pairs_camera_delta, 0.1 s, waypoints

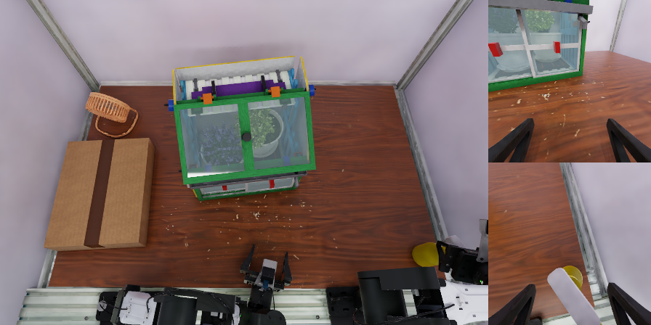R 511 205 690, 14 -27 95, 98 17 -9, 85. L 70 248 800, 24 -85 48, 97 21 -10, 87. Camera 875, -1 -42 -91

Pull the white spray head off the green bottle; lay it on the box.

R: position x=-1 y=+0 z=+0 rotation rx=+0.3 ry=+0.2 rz=+0.0 grip=-40 | L: position x=+0 y=+0 z=+0 rotation rx=+0.1 ry=+0.2 rz=+0.1 grip=+1
